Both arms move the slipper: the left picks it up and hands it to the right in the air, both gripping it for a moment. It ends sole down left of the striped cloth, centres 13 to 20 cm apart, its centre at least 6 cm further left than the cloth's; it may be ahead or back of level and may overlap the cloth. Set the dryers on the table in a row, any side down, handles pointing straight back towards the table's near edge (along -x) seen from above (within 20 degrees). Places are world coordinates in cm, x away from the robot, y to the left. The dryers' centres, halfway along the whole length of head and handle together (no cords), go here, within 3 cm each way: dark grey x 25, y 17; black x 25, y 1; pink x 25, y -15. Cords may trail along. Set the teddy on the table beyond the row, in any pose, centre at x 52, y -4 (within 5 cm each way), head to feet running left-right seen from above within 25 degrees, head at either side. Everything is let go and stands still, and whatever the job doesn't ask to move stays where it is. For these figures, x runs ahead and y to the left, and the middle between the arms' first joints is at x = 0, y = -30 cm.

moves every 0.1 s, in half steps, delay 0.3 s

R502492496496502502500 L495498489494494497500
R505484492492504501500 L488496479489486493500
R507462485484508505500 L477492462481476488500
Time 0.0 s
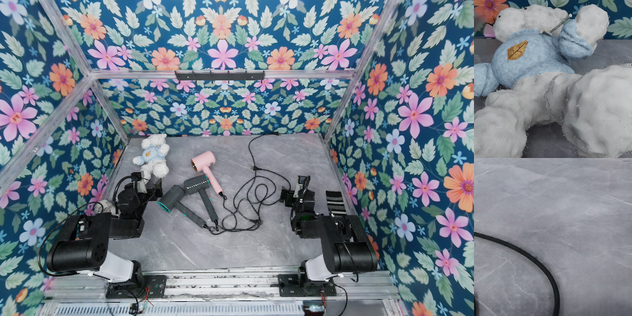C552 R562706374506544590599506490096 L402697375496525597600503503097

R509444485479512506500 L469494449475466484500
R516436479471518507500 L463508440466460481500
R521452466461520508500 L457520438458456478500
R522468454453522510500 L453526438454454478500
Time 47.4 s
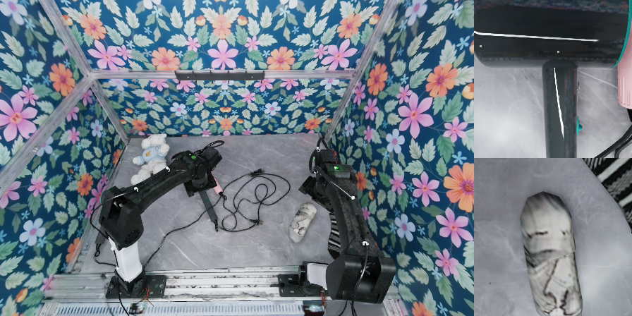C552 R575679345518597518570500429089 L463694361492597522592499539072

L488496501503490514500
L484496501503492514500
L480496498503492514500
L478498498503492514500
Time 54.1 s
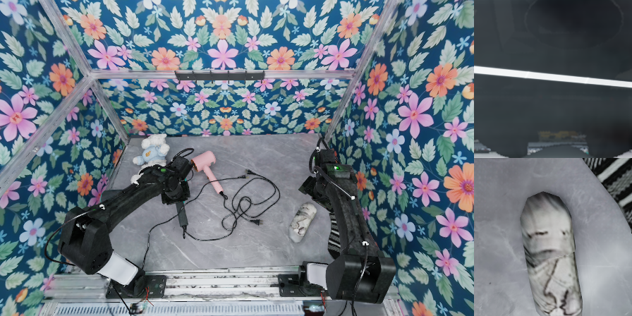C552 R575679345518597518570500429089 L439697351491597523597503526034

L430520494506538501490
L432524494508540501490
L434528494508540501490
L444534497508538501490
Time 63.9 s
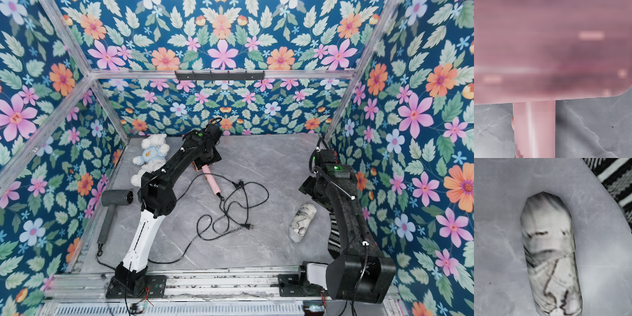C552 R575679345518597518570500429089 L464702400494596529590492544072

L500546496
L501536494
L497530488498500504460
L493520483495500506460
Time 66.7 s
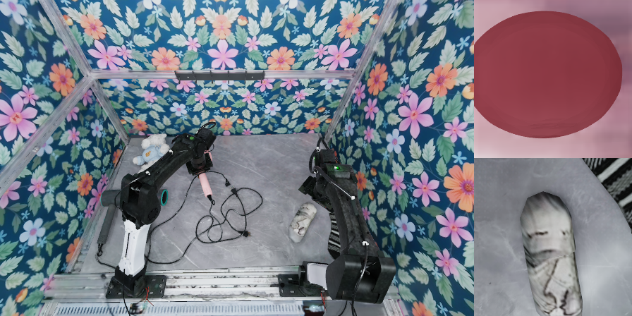C552 R575679345518597518570500429089 L459695384493597523594498534033

L497464484
L495464484
L495464484
L495464484
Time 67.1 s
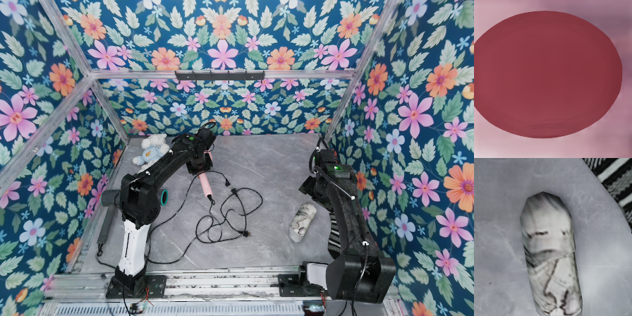C552 R575679345518597518570500429089 L459695384494597524594498534033

L497462486
L497464486
L495466486
L493472487
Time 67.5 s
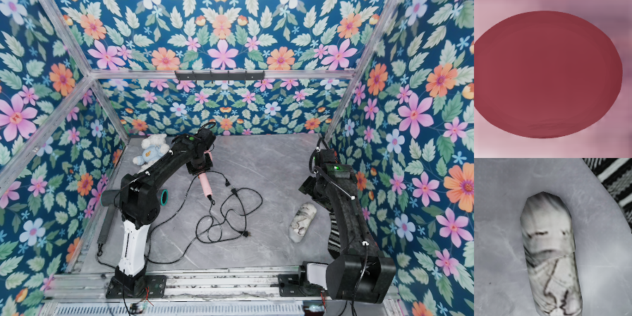C552 R575679345518597518570500429089 L459695384494597524594497534033

L493474487
L493476487
L491476487
L493476487
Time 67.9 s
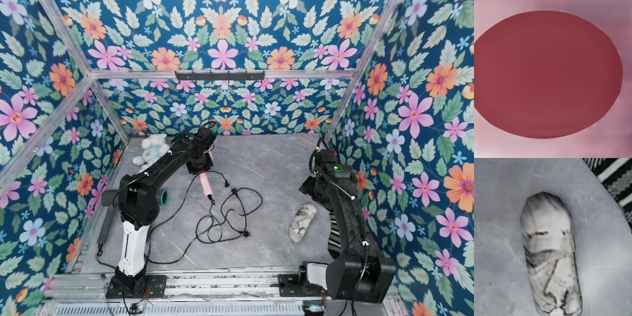C552 R575679345518597518570500429089 L459693384495597525594496533033

L493476487
L491476487
L491476487
L493476487
L491476487
L491476487
L483486468502506502490
L474494449502512502490
L466502431502518502490
L468504431506524499490
L473506439508526499490
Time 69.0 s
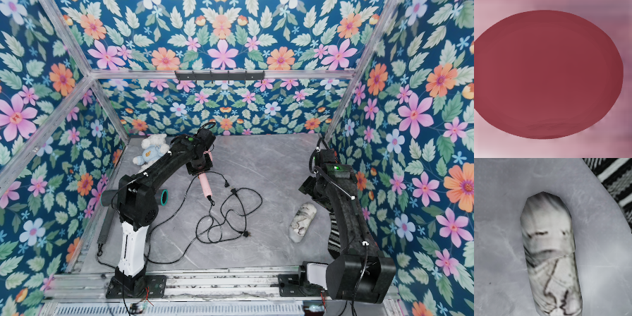C552 R575679345518597518570500429089 L458694382494597525595497532033

L475510442508526497490
L475514443506528499490
L473518443504526498490
L471522439504528500490
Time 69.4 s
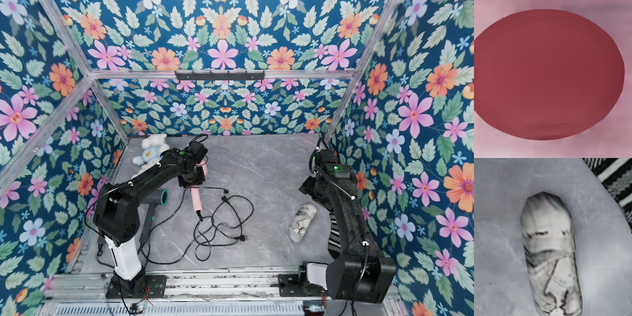C552 R575679345518597518570500429089 L452698369497597524598498522033

L470524435504528500490
L468526435502528500490
L471534445502524500490
L478540460500520502490
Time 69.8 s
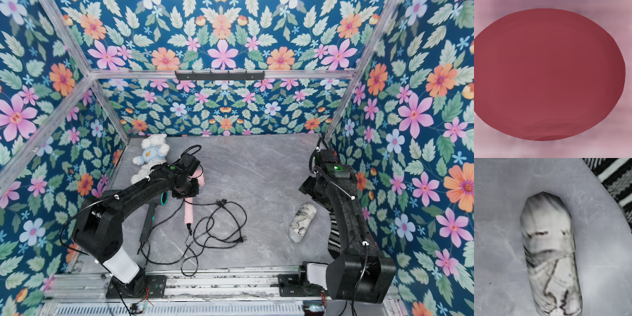C552 R575679345518597518570500429089 L448702358502597526600496508033

L483542470500516502490
L488534477500512500490
L488526481502510500490
L491520489502506500490
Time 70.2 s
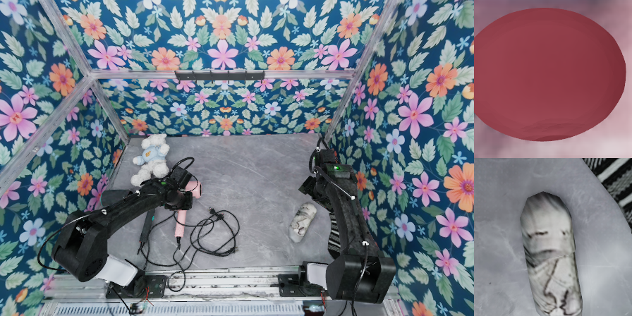C552 R575679345518597518570500429089 L443708348505596526600496497033

L493520493
L494522495
L493524493
L491526493
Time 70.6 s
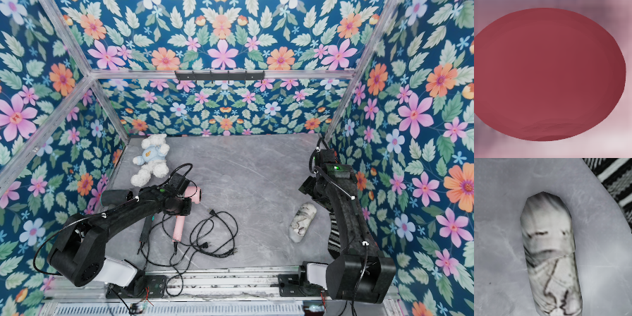C552 R575679345518597518570500429089 L442712346507596527600495492033

L491528491494500503490
L491526489494500503490
L491524489492498503490
L489522487491498505490
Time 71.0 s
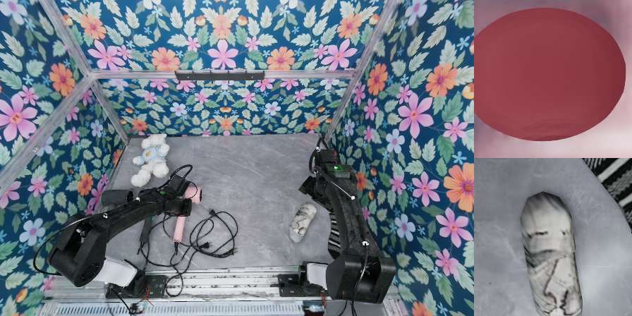C552 R575679345518597518570500429089 L443714346508595529599494491033

L489520487491498505490
L489520487491498505490
L489520487491498505490
L489520487491498505490
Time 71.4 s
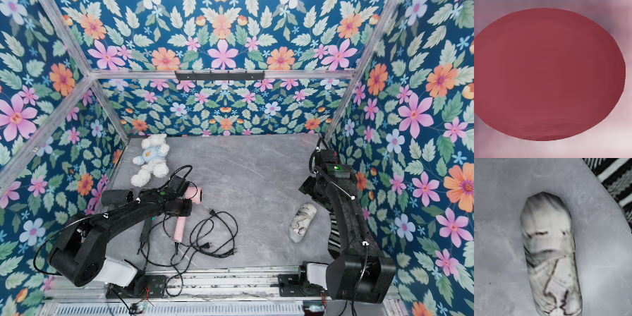C552 R575679345518597518570500429089 L443714347509595530599494490033

L489520487491498505490
L489520487491498505490
L489516489491498505490
L491510491494498503490
L491506491
L493506491
L493506491
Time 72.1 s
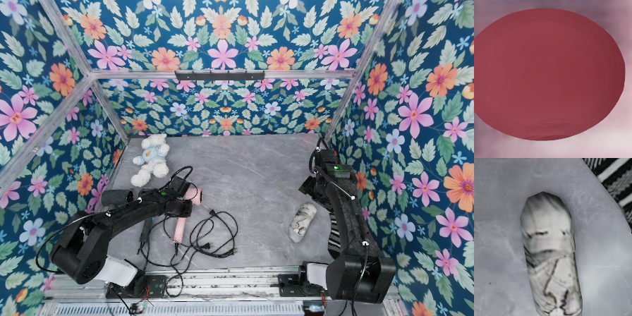C552 R575679345518597518570500429089 L443716346508596528599495490033

L493506491
L493506491
L493506491
L493506491
L493506491
L493504491
L495504491
L495504491
L495504491
L495504491
L495504491
L495504491
L497502494
L496502496
L496502496
L496502496
L496502496
L496502496
L498502496
L498502496
L498502496
L498502496
L498502496
L498510496
L498516496
L498516496498500502539
L498514496498500502539
L498514496500500502533
L505500509506500499500
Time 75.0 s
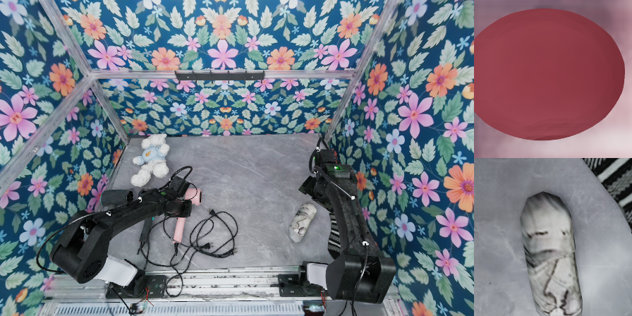C552 R575679345518597518570500429089 L442716346507596528599495491036

L510492519511500495500
L510490521511500495500
L510490521511500495500
L510462517511500495500
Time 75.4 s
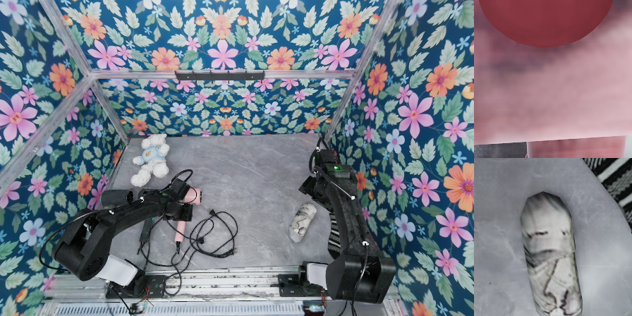C552 R575679345518597518570500429089 L440719342504598522600498491072

L509434513511500495500
L503388516513500493500
L498350526519500492500
L478366542519502490500
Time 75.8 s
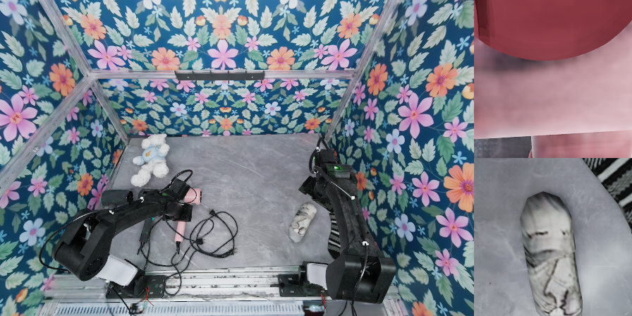C552 R575679345518597518570500429089 L439719341503598520600499491072

L458404546515504489500
L445438549511506489500
L470456539511510491500
L479450552517512488500
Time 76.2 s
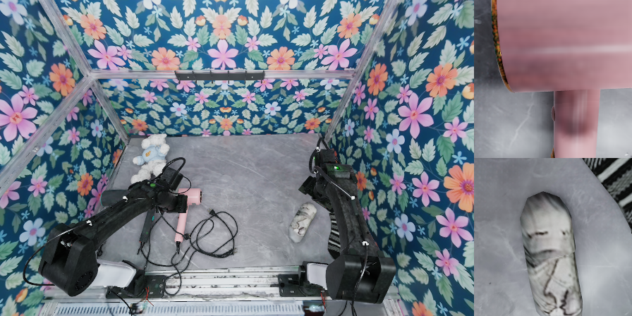C552 R575679345518597518570500429089 L436702345505597525600497494072

L476446564521514488500
L461444577523512486500
L472452568521510490500
L474456568521514490500
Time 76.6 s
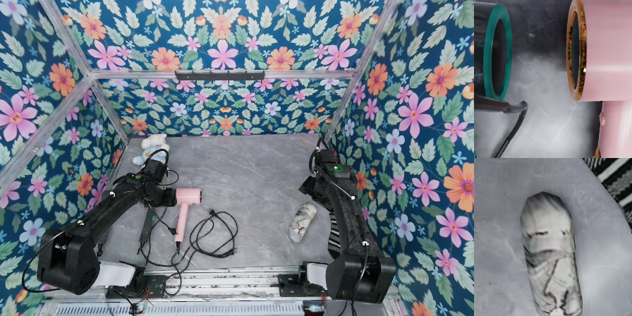C552 R575679345518597518570500429089 L426697348506597523600494496072

L469456572521514490500
L454452582523512488500
L465456571523510490500
L469458572525514490500
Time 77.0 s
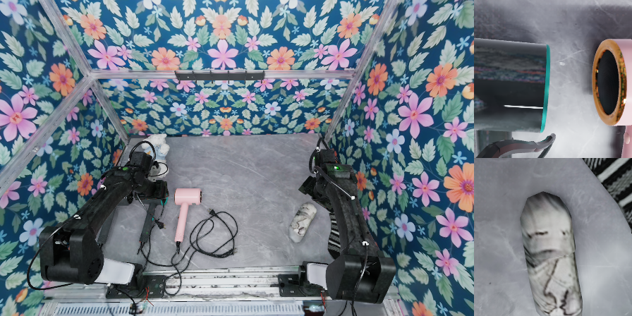C552 R575679345518597518570500429089 L418694355509596525600491497072

L465462573525514490500
L454460584525512490500
L463464573525510492500
L465466573525512492500
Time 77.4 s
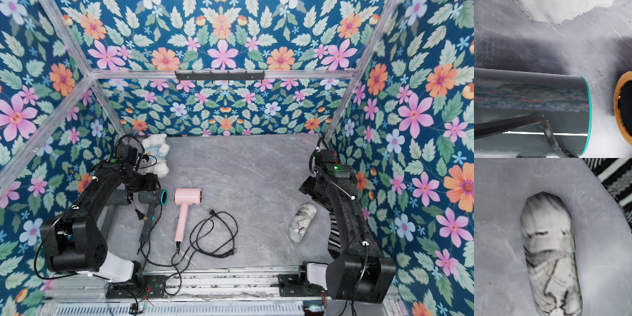C552 R575679345518597518570500429089 L409691362513595528599487497072

L461470575525512492500
L448470588527512492500
L457472574525510494500
L463472571525512494500
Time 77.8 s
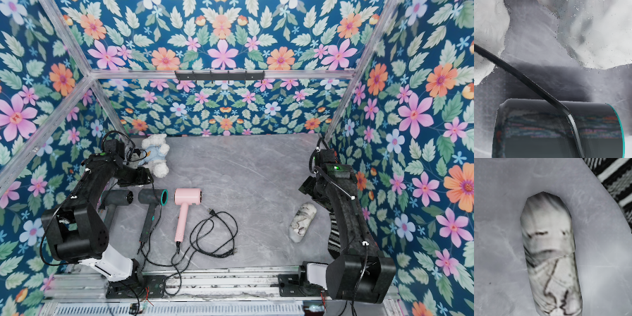C552 R575679345518597518570500429089 L401691368516594530599484497072

L468472569525512494500
L465472573527512494500
L464476567524510496500
L472474560522510496500
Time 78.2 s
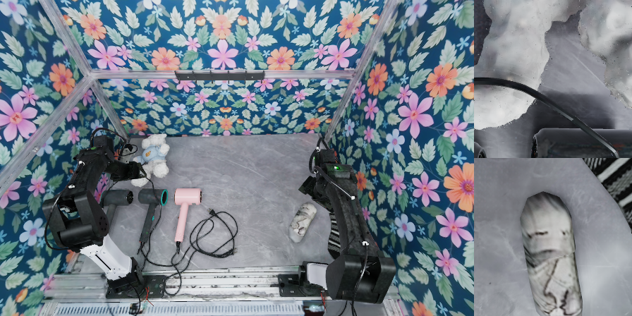C552 R575679345518597518570500429089 L391691376520592533598480496072

L487470551522510498500
L492470547522508498500
L492472543520508498500
L488474547520508500500
